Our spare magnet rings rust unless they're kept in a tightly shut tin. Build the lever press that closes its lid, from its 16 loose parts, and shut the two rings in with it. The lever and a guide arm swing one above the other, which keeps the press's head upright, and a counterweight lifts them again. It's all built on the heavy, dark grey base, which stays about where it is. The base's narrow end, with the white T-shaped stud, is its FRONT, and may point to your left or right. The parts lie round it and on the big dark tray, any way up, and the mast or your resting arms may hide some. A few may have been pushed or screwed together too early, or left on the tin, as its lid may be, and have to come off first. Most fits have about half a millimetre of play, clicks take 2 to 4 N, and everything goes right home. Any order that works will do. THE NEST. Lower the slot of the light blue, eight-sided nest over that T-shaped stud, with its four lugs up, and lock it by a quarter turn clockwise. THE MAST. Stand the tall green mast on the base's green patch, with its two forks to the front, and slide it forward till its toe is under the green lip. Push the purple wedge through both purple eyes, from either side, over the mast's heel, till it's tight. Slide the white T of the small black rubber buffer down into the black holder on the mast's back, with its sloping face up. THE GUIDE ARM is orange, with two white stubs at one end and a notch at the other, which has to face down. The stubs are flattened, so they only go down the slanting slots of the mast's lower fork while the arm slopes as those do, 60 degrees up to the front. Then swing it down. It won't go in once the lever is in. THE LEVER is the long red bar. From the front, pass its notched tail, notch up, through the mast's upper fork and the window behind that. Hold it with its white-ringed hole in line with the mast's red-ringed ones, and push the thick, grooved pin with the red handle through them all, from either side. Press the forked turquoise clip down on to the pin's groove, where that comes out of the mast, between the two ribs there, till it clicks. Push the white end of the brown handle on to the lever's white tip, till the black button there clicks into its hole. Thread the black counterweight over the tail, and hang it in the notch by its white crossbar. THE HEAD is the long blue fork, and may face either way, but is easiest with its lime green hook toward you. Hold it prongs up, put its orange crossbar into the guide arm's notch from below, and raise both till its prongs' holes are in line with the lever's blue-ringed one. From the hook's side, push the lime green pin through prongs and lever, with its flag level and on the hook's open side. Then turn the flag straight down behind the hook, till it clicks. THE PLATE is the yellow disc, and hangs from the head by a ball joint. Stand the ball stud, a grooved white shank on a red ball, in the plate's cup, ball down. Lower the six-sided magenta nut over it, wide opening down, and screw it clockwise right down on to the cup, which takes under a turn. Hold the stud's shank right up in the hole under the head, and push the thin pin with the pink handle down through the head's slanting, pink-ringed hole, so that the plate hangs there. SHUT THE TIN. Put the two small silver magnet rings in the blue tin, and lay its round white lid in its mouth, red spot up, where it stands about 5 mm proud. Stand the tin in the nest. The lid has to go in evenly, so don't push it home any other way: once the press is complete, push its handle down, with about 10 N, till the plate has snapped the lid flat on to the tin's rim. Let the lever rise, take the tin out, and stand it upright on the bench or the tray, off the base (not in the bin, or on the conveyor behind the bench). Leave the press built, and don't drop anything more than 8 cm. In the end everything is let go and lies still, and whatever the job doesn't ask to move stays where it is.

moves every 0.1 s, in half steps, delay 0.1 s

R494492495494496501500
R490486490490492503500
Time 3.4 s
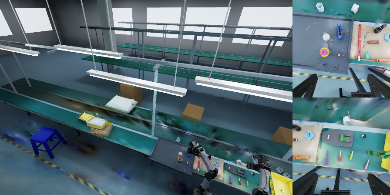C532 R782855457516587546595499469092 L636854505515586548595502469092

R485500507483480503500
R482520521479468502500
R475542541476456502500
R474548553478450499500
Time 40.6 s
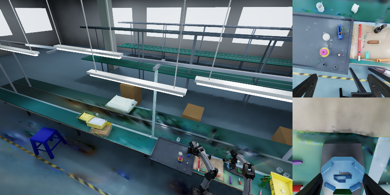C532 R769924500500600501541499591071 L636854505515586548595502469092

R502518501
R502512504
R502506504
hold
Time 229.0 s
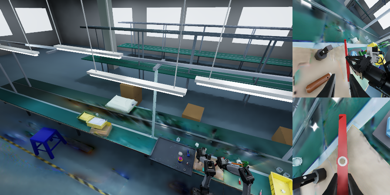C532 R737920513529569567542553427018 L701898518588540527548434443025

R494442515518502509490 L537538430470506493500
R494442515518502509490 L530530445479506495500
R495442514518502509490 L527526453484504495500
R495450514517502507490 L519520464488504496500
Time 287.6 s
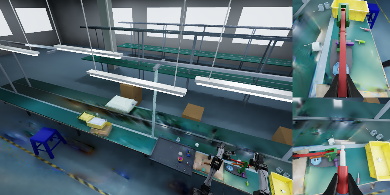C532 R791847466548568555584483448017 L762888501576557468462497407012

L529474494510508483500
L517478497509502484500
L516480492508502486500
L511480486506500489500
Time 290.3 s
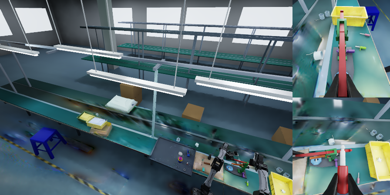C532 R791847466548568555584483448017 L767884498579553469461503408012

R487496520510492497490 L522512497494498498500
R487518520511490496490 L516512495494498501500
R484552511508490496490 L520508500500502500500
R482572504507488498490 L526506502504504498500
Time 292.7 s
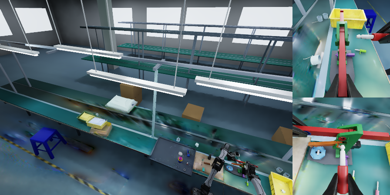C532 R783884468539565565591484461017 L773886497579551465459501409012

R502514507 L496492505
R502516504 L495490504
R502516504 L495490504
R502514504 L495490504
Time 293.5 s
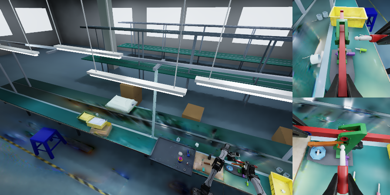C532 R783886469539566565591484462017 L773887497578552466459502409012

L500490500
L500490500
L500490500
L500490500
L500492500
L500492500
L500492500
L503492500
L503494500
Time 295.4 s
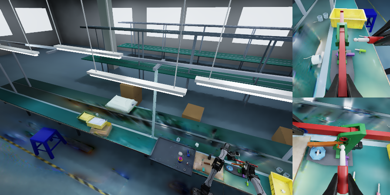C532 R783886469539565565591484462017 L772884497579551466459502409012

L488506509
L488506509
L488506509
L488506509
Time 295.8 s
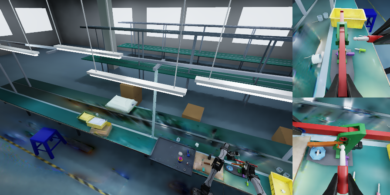C532 R783886469539565565591484462017 L771884498579551466459502409012

L487506508
L487506508
L486506509
L484506511
L483506510
L484506511
L484504511
L484504511
L484504511
L484504511
L484506511
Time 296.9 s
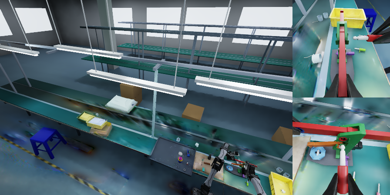C532 R783886469539565565591484462017 L771884498579551466459502409012

L487504510
L495506504
L505508496
L509510494
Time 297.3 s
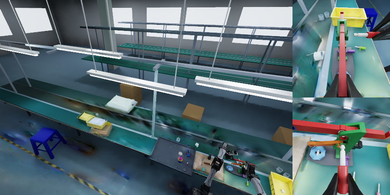C532 R783886469539565565591484462017 L767884500579552467460502408012

L509510494
L509508494
L508508499
L506506502
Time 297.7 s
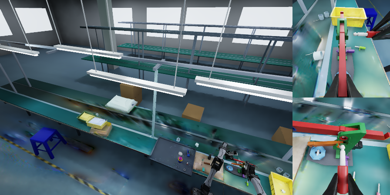C532 R783886469539565565591484462017 L767884500579552467460502408012

L504506501
L504506501
L504506501
L503504500
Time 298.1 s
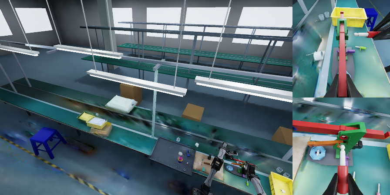C532 R783886469539565565591484462017 L767884500579551467460502408012

L503506500
L502506501
L502506501
L500506503
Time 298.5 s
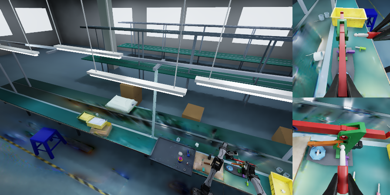C532 R783886469539565565591484462017 L768884500579551467460502408012

L500506503
L499506502
L499506502
L502508501
L502510501
L504510501
L504512501
L504514501499502502500
L504516501
L503516502
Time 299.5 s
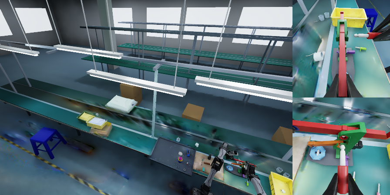C532 R783886469539565565591484462017 L768884500579551467460502408012

L503516502
L503516502
L503516502
L503516502
L503516502
L502514501
L502508501
hold
L500496500
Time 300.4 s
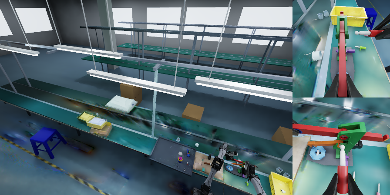C532 R783886469539565565591484462017 L769887500578552466460500408012

L500496500
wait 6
L500496500
L500494500
L500492500
L500494500
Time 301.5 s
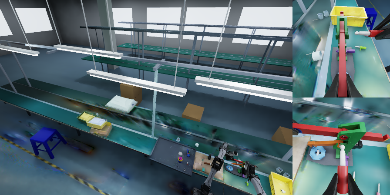C532 R783886469539565565591484462017 L769886500578552466460501408012

L500494500
hold
hold
hold
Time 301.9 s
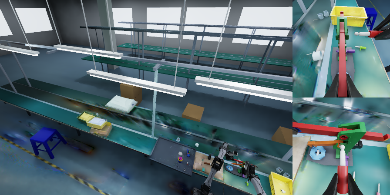C532 R783886469539566565591484462017 L769886500578552466460501408012

hold
R502500501
R502498504
R502498507497500500490
R504498508
R506496509
R506488512
R507482515
R508480516
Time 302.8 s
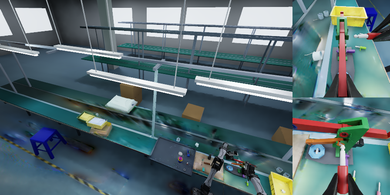C532 R784888469538568563591484462017 L769886500578552466460501408012

R509478519
R507474520504500498490
R508472523
R508470523
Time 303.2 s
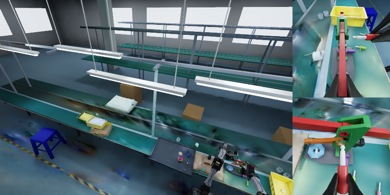C532 R784889469538569562591483462017 L769886500578552466460501408012

R507474520
R506474519
R507474520
R506472522506502499490
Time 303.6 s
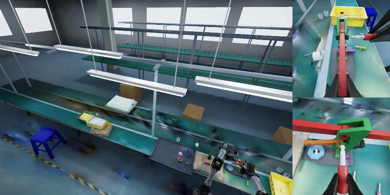C532 R785889470538569561591483462017 L769886500578552466460501408012

R507472520507502498490
R504474518507500498490
R504476515507500498490
R504476515507500498490
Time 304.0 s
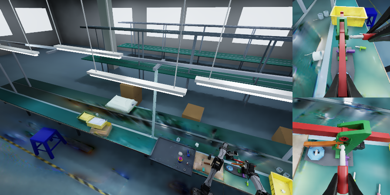C532 R785889471538569561591484462017 L769886500578552466460501408012

R502476514506500499490
R503478512
R503484510
R500494503
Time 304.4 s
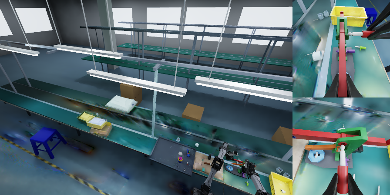C532 R786886473538568563591484462017 L769886500578552466460501408012

hold
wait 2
R499500502
R498500503
R498500503
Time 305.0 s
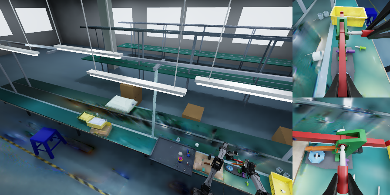C532 R786886473539568563591484461017 L769886500578552466460501408012

R498502503
R498500503502502501490
R496500505
R496498505
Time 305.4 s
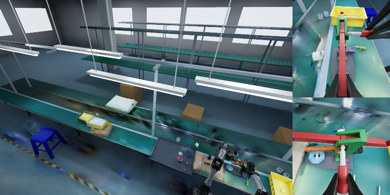C532 R786886473538568563591485461017 L769886500578552466460501408012

R499498504
R499498504
R500498503
R500496503
R500496503
R502496504
R502496504
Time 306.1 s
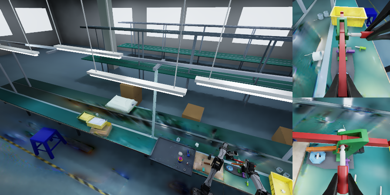C532 R785886474538568563591485461017 L769886500578552466460501409012

R502496504
R500496503
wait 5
R500498503500500503507
R500500503
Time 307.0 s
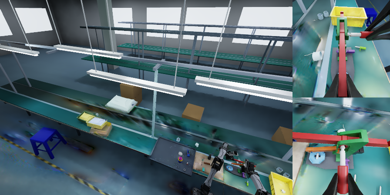C532 R785886474539568562591485460017 L769886500578552466460501409012

R502500504502500504500
R500500503504500505500
R502498504504498505500
R501498506505498506500
R501498506505498506500
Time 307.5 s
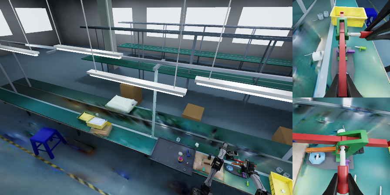C532 R786886474539568562590485460018 L769886500578552466460501409012

R501498508504498508500
R501498508506498509500
R502498511507496510500
R500496510508496513500
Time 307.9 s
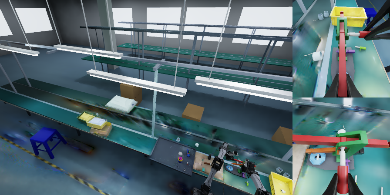C532 R786886475537569563591488460018 L769886500578552466460501409012

R500496513508496513500
R501496516509496514500
R500496517510496517500
R501496518511496518500
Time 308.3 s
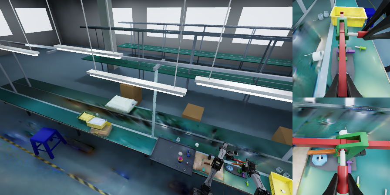C532 R787886476533569564591493460018 L769885500578552466460501409012

R502496521513498520500
R502496524512498521500
R504496528513498522500
R507496530515496521500
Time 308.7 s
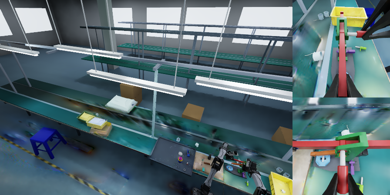C532 R787886477528570566591502459018 L769885500579552466460501408012

R507496530516496519500
R504496525515496521500
R504496525515496521500
R507496525513498520500
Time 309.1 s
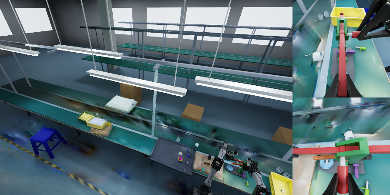C532 R788886479522569569591511460018 L769885500579551466460501408012

R510496527514500518500
R510496527512500514500
R509498524511500508500
R509498524511500506500
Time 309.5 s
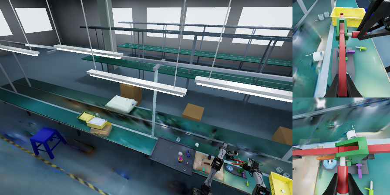C532 R788886480517569570590519460018 L769885500579551466460501408012

R509498524509500504500
R509498524509500504500
R509498524510500503500
R509498524510500503500
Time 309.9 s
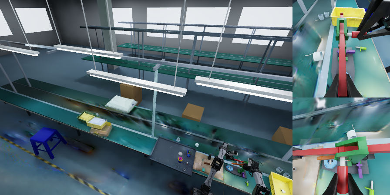C532 R788886480517570570589519460017 L769885500579551466460501408012

R509498524510500503500
R509498524510500503500
R509498524510500503500
R511498523510500503500
R511498523510500503500
R509498524510500503500
R506498512502500494500
R503500500496502485500
R507500500493502480500
R507500500493500475500
R509498504495498474500
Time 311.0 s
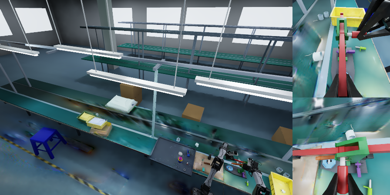C532 R788886479520571568590515458017 L769885500579551466460501409012

R509500504495498474500
R506498505495496474500
R504500505496494475500
R502500507500494483500
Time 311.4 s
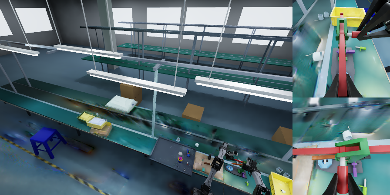C532 R788886479527571565590505458018 L769885500579551466459501409012

R502500507504494491500
R502500507507494500500
R501500508510494507500
R501500508512494511500
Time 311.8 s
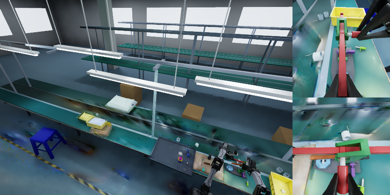C532 R788886479528571564591502458018 L769885500579551466459501409012

R500500510514494515500
R499500512514494518500
R499500512516496519500
R497500510516496522500
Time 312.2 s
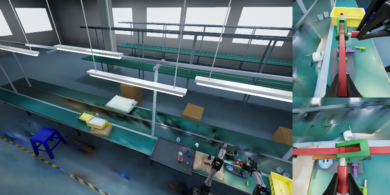C532 R788886480523571567591508459018 L769885500579551466459501409012

R498500509516498522500
R500500507515498521500
R504502505513500520500
R505502506510500510500
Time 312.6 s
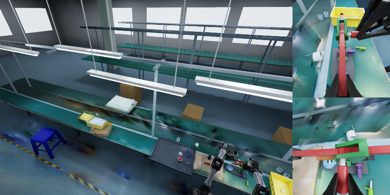C532 R788886480517570570590519460018 L769885500579551466459501409012

R505504506506500502500
R505502506503500492500
R505502506500500487500
R509502504499500482500
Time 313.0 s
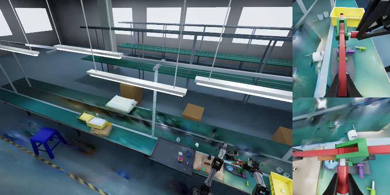C532 R788886480515570570589521460018 L769885500579551466459501409012

R509500504497500478500
R509500504495500476500
R509500504495498474500
R508500506495496474500
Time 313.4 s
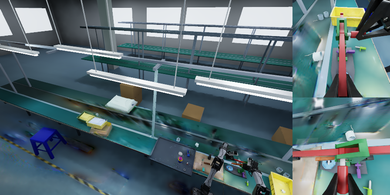C532 R788886480520570568590514458018 L769885500579551466459501409012

R505500506495496474500
R504502508497496483500
R501502508502494491500
R503502510504494501500
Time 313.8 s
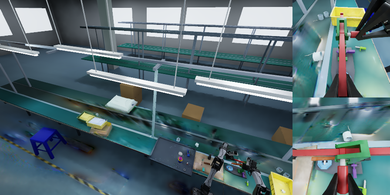C532 R788886480526571566591505458018 L769885500579552466459501409012

R503500510508496506500
R503500510512496511500
R499500512513494517500
R499500512513496520500
R499500512515496521500
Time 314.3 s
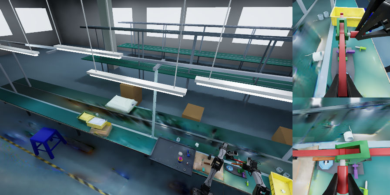C532 R788886480523570567591510459018 L769885500579552466459501409012

R497500510513496522500
R497500510515496523500
R501500508513498522500
R502502507512500521500
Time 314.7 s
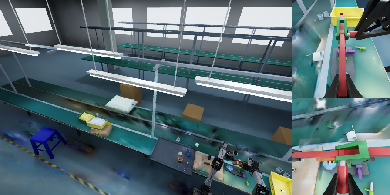C532 R788886481516569570590520460018 L769885500579552466459501409012

R504502508509500512500
R504502511506500505500
R505502514502500497500
R504502518500498493500
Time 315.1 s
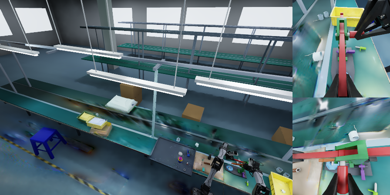C532 R788886481513568572588525460018 L769885500579552466460501409012

R508502516500498493500
R508502516500498493500
R508502516502498494500
R507502515502498494500
